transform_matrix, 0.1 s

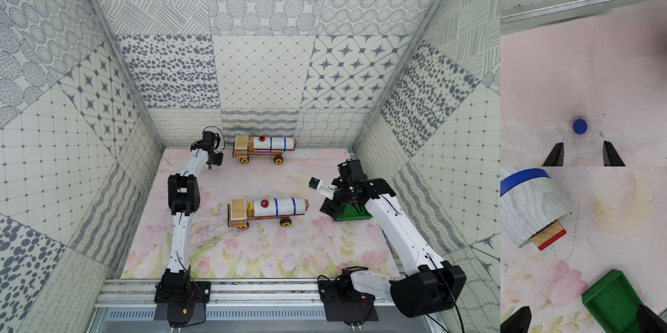R 279 -246 197, 37 16 -91, 83 -50 25, 87. L 610 233 50, 49 -11 -87, -21 -98 0, 33. Camera -112 59 894, 63 -1 -78, -1 -100 0
right matrix: 0.422 0.827 0.372 0.279 0.848 -0.505 0.160 -0.246 0.320 0.248 -0.914 0.197; gripper: 0.087
left matrix: 0.847 -0.211 0.488 0.610 -0.183 -0.977 -0.105 0.233 0.499 0.000 -0.866 0.050; gripper: 0.033

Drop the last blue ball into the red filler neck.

right matrix: 0.421 0.827 0.373 0.279 0.849 -0.504 0.160 -0.246 0.320 0.249 -0.914 0.197
left matrix: 0.852 -0.188 0.489 0.616 -0.158 -0.982 -0.101 0.235 0.499 0.009 -0.866 0.038; gripper: 0.034
